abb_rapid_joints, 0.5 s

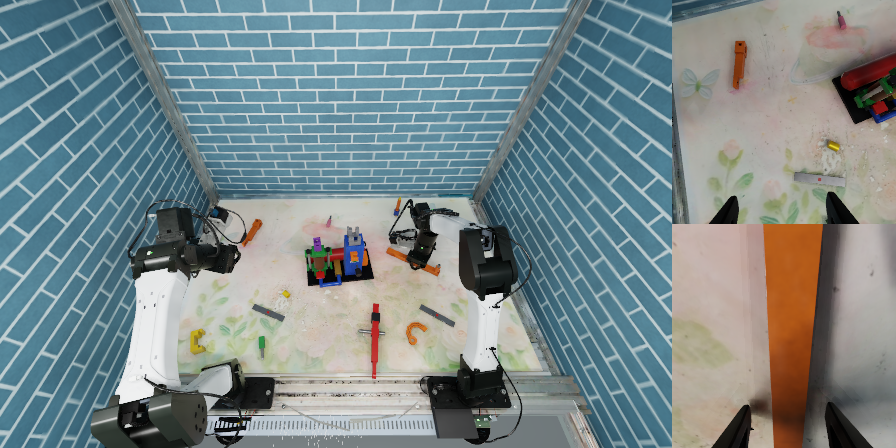R joints 8 123 89 -54 0 -52, 404 -250 15, 2 0 -100, 86 -51 1, 48. L joints 13 64 70 -62 16 22, 279 321 262, 59 -14 -79, -24 -97 0, 55. Camera -123 35 861, 64 0 -77, 0 -100 -1
T_ROB_R: MoveAbsJ [7.8,123.2,88.6,-53.5,-0.3,-51.7], vmax, fine, tool0;
T_ROB_R: g_MoveTo 47.7;
T_ROB_L: MoveAbsJ [13.2,63.7,70.4,-61.7,15.9,22.0], vmax, fine, tool0;
T_ROB_L: g_MoveTo 54.9;

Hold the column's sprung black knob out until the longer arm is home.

T_ROB_R: MoveAbsJ [7.6,122.4,90.0,-55.6,-0.3,-51.8], vmax, fine, tool0;
T_ROB_R: g_MoveTo 48.6;
T_ROB_L: g_MoveTo 55.6;
